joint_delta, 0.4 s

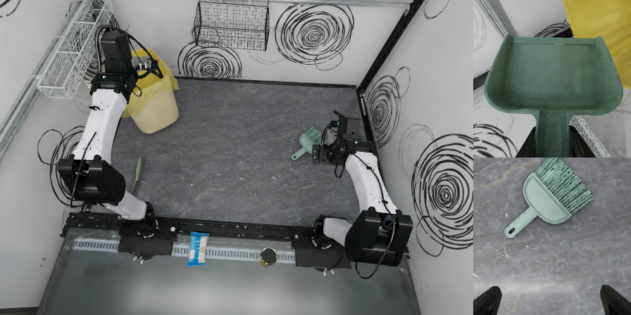R joints -3 66 49 -48 -1 -3, 265 -317 140, 42 0 -91, -1 -100 0, 92. L joints 2 87 91 -25 -33 103, 442 407 398, 77 56 -30, -47 18 -86, 26. Camera -198 -13 945, 48 2 -88, 6 -100 1

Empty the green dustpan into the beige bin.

R500500500500500500501 L498493497510493496474
